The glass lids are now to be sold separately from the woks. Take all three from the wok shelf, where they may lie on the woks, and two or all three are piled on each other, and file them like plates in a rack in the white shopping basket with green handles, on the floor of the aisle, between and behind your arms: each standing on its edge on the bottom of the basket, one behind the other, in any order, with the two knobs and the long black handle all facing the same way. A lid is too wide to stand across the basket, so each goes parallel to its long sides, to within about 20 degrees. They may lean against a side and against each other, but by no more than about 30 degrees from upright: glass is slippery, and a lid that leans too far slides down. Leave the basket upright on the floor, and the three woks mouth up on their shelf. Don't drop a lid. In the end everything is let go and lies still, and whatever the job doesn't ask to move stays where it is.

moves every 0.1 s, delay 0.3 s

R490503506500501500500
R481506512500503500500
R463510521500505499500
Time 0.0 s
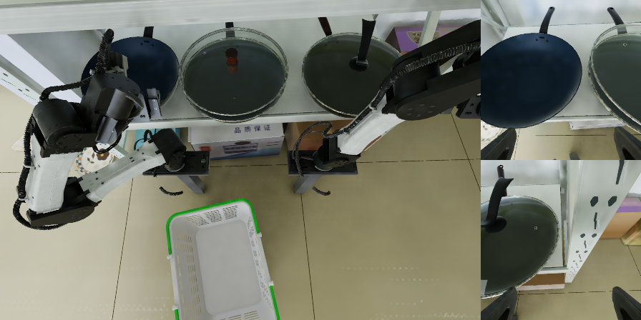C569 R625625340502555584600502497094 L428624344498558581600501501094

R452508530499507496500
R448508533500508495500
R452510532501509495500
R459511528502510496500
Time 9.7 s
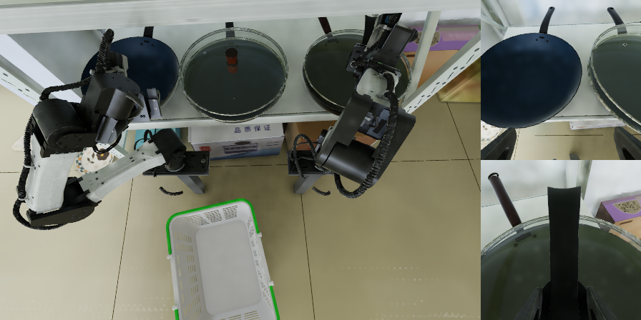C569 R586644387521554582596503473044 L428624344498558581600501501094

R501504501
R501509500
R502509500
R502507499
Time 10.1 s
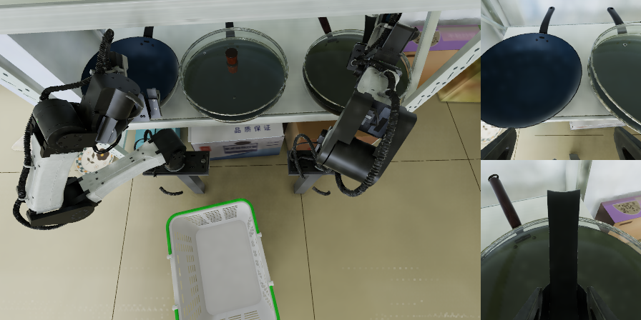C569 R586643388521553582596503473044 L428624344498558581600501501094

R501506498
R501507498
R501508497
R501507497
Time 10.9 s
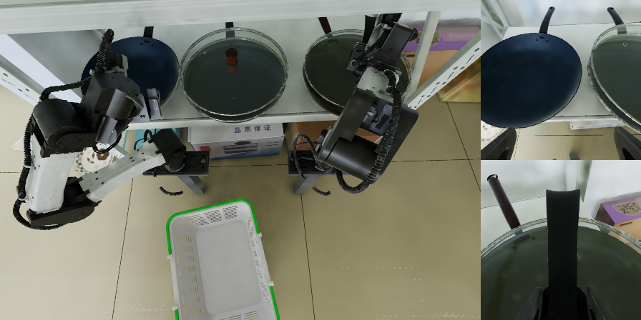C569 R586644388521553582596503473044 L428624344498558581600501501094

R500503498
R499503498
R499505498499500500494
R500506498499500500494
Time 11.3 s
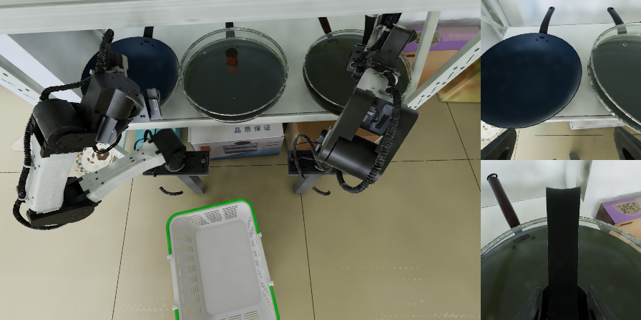C569 R586645388521552582596503473044 L428624344498558581600501501094

R500506498499501500460
R500507497498501501461
R498511495496501502475
R498511495496500503475
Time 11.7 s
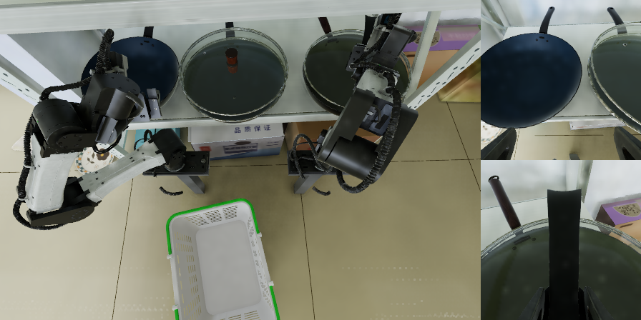C569 R587644389522550584596502474033 L428624344498558581600501501094

R497511496496500503475
R496501493496500503490
R493490491496500503490
R488485481496500503490
R483479474497500502490
R480479468
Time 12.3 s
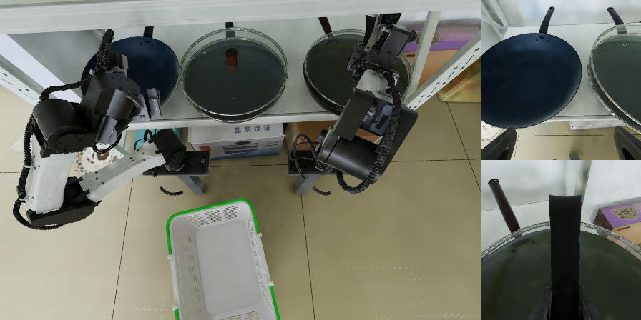C569 R587643389523550584596501473026 L428624344498558581600501501094

R477481467
R483483478
R490483491
R497480502505500500490
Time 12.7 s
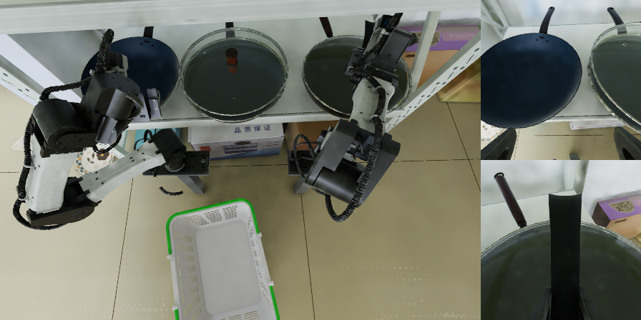C569 R583641380524554581596501472026 L428624344498558581600501501094

R499480504506500499490
R499480504506500499490
R499480504506500500490
R499480504506500500490
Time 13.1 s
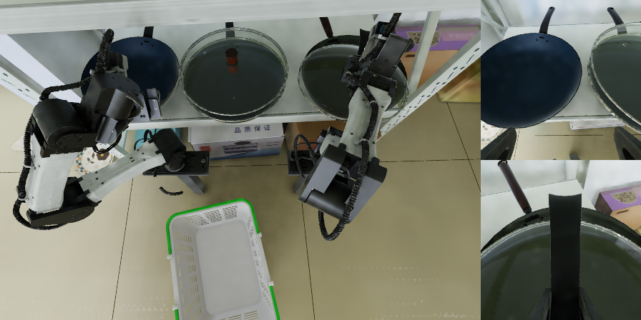C569 R580642375522557579596501472026 L428624344498558581600501501094

R500480505506499499490
R500480506506499499490
R500481506506499498490
R501481507506499498490
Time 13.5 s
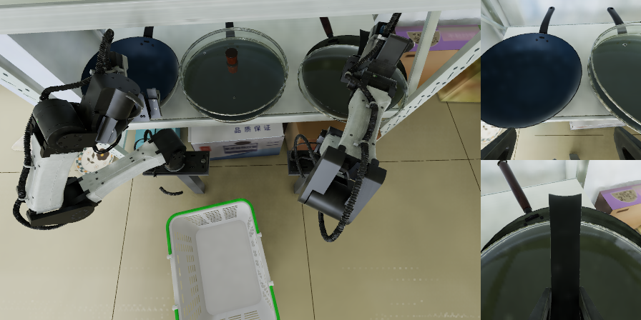C569 R579642375522558579596502471026 L428624344498558581600501501094

R502482507507499498490
R503482508507499497490
R503483508507499497490
R502483508507499497490
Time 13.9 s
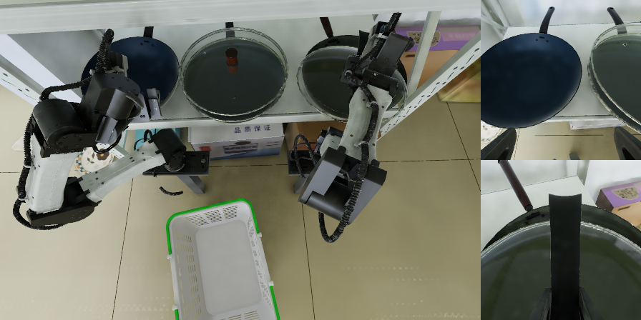C569 R579642374521559578596503472026 L428624344498558581600501501094

R503484507506499496490
R503485507506499496490
R503487506505499496490
R504487506505499496490
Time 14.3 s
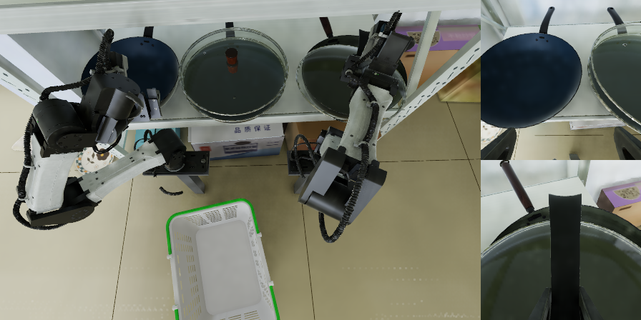C569 R578641375521559578596504472026 L428624344498558581600501501094

R503488506505499496490
R503489505504499496490
R502493503503500497490
R501496501
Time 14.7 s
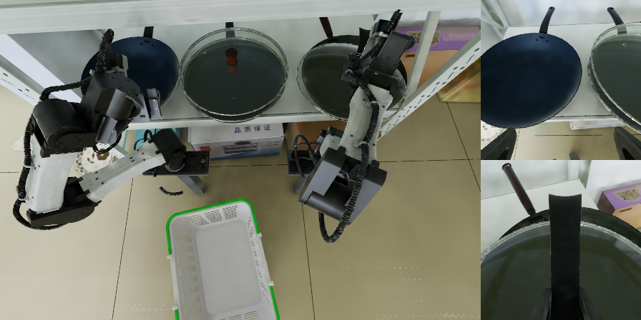C569 R578640375520557579596504472026 L428624344498558581600501501094

hold
hold
hold
hold
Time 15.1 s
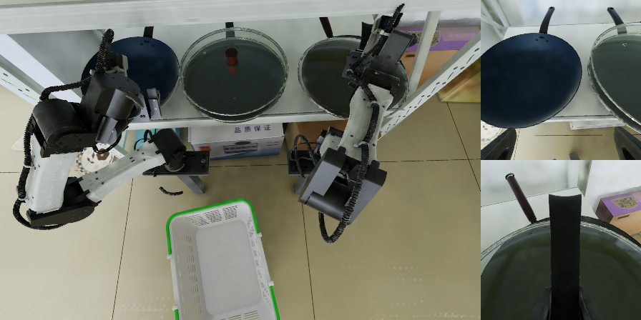C569 R579638376521554581596504472026 L428624344498558581600501501094

R501501499
R502502499
R502502499
R504494494498501501490
R506485489498502503490
R506476477495503507490
R501473467493503510490
R487483458489502513490
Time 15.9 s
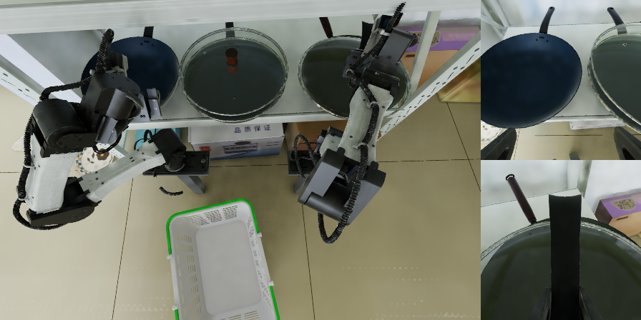C569 R580636376522554581596503472026 L428624344498558581600501501094

R472498452485500516490
R456511448482498519490
R450506446484498516490
R443502448486493512490
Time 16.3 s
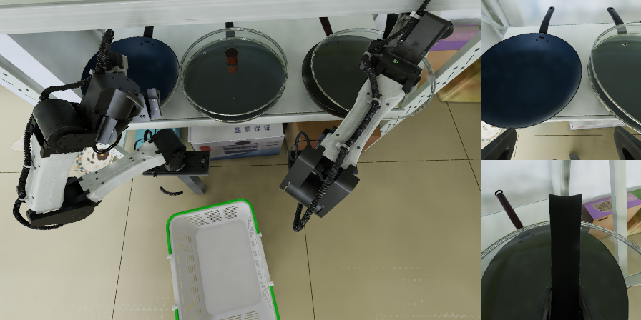C569 R585625367529556577593503463026 L428624344498558581600501501094

R439499449487490510490
R437500451488483509490
R436500453490478509490
R442506456490473510490
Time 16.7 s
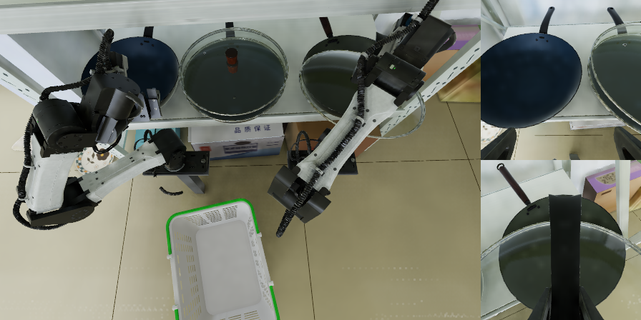C569 R572621350525567570592505462026 L428624344498558581600501501094

R448511459490469510490
R464515464489473509490
R480514470489480505490
R483514480489476502490
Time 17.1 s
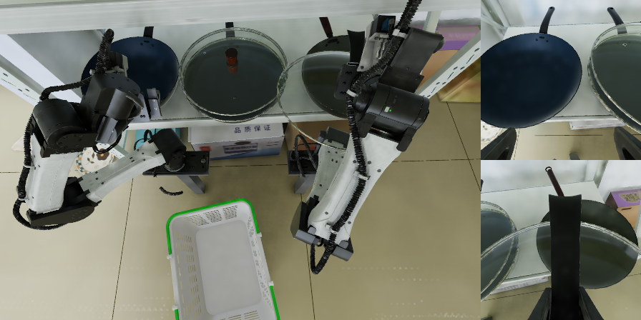C569 R554612341504561579600503493026 L428624344498558581600501501094

R481514486490470500490
R480515490492469499490
R481515493493469497490
R481514495495471496490
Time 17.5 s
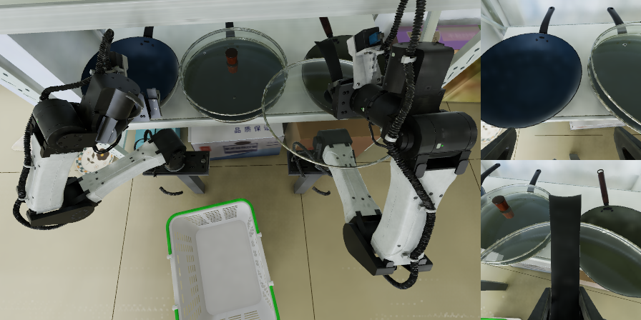C569 R545610333475559577596505528026 L428624344498558581600501501094

R480514496497470495490
R479515496499471494490
R477516496500471493490
R474520494501471492490
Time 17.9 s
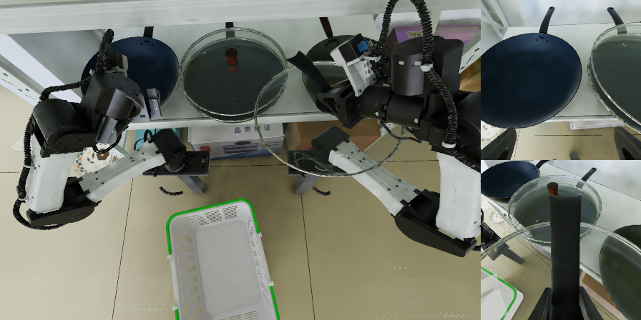C569 R538609328444558559575504566026 L428624344498558581600501501094

R471523492502471491490
R464526486502470490490
R458528482503470489490
R452533474503470486490
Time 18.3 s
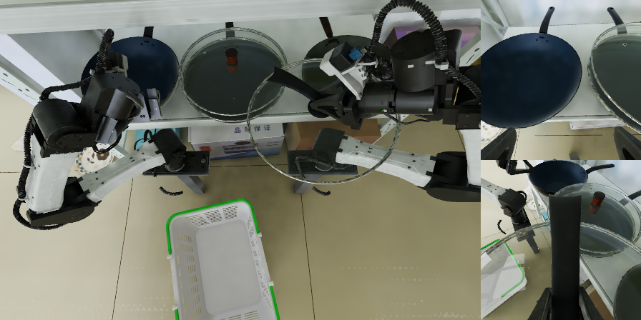C569 R531609322423556531537499593026 L428624344498558581600501501094

R458531476502477487490
R452535464502475486490
R455540462503485487490
R453546460506489487490
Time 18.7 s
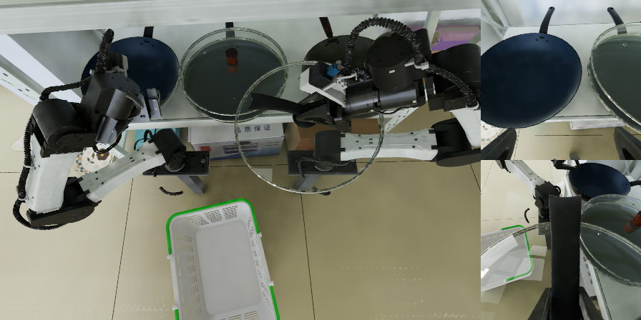C569 R520612312420559500496494600026 L428624344498558581600501501094

R460551448506485487490
R468550443504485488490
R477548447503488489490
R483547449503489490490
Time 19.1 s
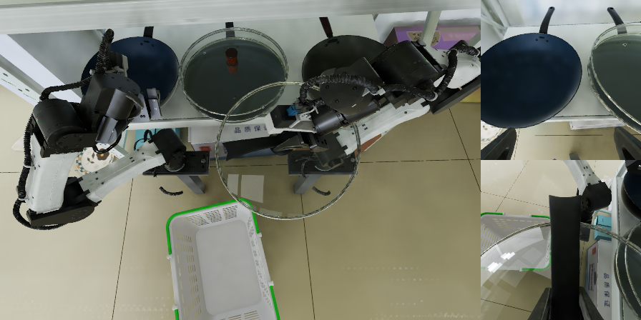C569 R508620297428566482470493595026 L428624344498558581600501501094

R489550448502489490490
R494552446501489489490
R499553443499488488490
R502555441499487487490
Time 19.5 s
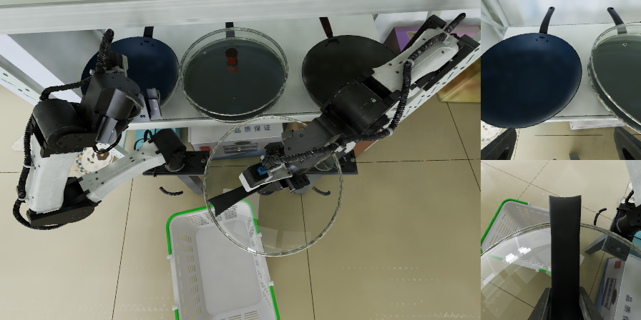C569 R500629277437571469452495588026 L428624344498558581600501501094

R507556437497486486490
R512557433496485485490
R516555430494484484490
R520553428493483482490
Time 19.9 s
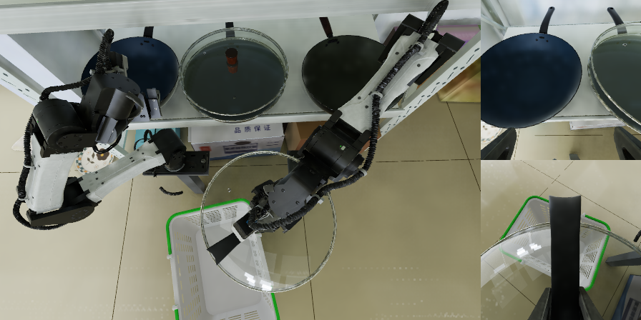C569 R498639255448573457438502578026 L428624344498558581600501501094

R521545427492483481490
R521535424491483480490
R521524419489482479490
R522520416488480476490
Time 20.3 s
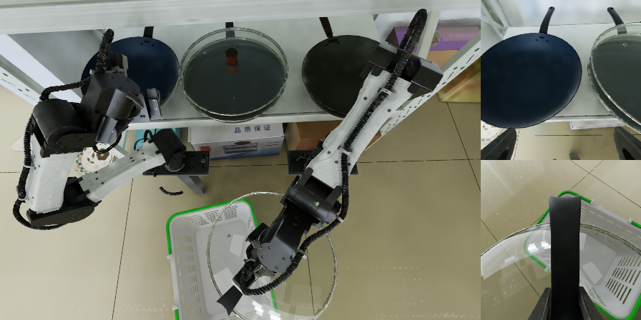C569 R500653235464576446427513567026 L428624344498558581600501501094

R520521424489478470490
R519526436492476464490
R511526468496477457490
R506525496500477452490
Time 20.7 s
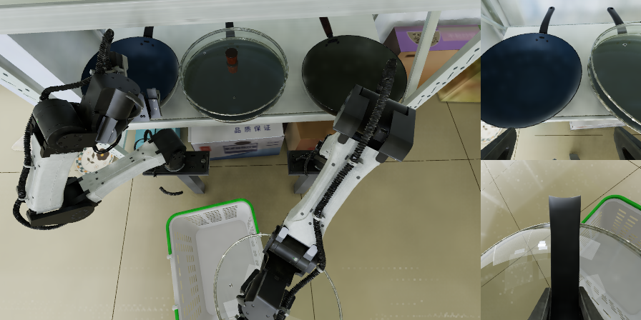C569 R501660204489571431419534548026 L428624344498558581600501501094

R499523539505482449490
R500522566508485446490
R512519587509488443490
R526514594509490440490
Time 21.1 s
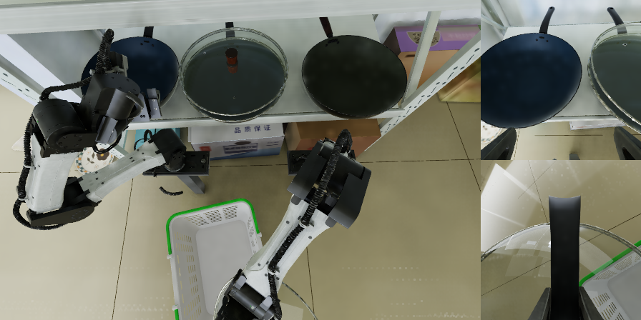C569 R492662189518562423423557527026 L428624344498558581600501501094

R542506591508493440490
R549496587506496439490
R555486575503498440490
R553480567502502440490
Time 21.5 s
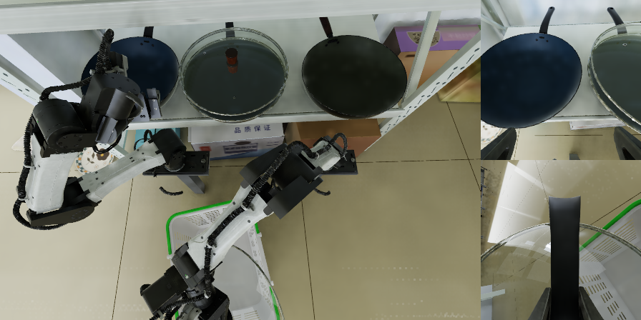C569 R476668211532560427434570529026 L428624344498558581600501501094

R554479553502503443490
R552479541503505446490
R552479530503505448490
R553478519503505450490
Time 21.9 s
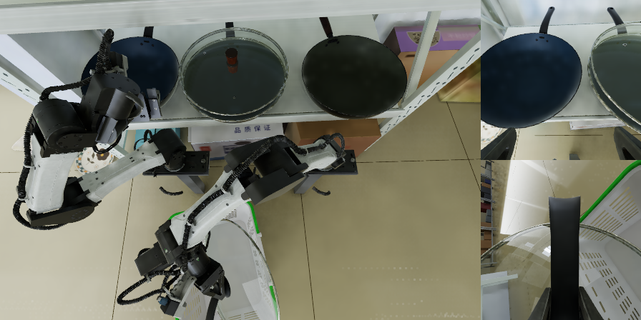C569 R477669224542557429440576526026 L428624344498558581600501501094

R554478512503505451490
R554478510503506451490
R554479510504507451490
R553480510505507451490
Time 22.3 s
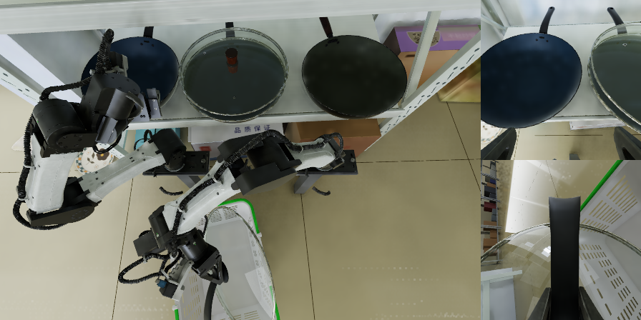C569 R476669230543556429442577525026 L428624344498558581600501501094

R552480511505506452490
R551480511506506453490
R547478511506505457490
R541474510506505462490
